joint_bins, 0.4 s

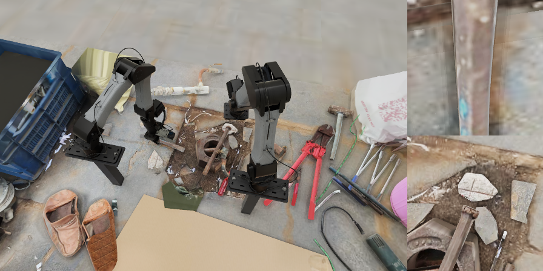R joints 25 111 41 5 6 14, 332 -178 251, 43 7 -90, 17 -99 0, 39. L joints -20 162 59 15 12 78, 254 181 23, -4 -20 -98, -99 15 1, 44. Camera -349 -194 1192, 50 11 -86, 22 -98 0

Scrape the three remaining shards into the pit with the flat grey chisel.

128 128 128 128 128 128 110 127 135 133 130 128 127 121
